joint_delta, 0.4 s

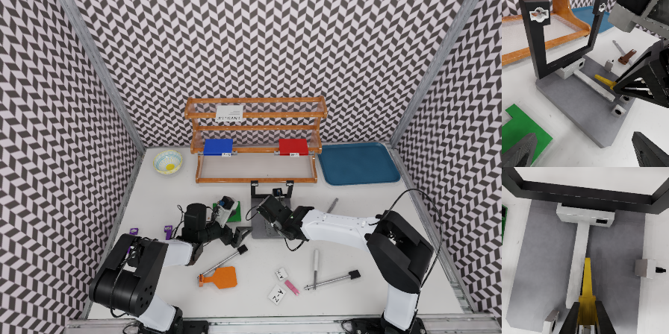R joints 50 109 70 -26 21 39, 323 -13 48, 53 8 -85, 12 -99 -2, 15. L joints -15 90 25 36 37 7, 318 112 74, 50 -77 -40, -77 -61 21, 93. Camera -104 64 875, 64 1 -77, -1 -100 -2

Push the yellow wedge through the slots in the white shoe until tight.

R495543542488551558485
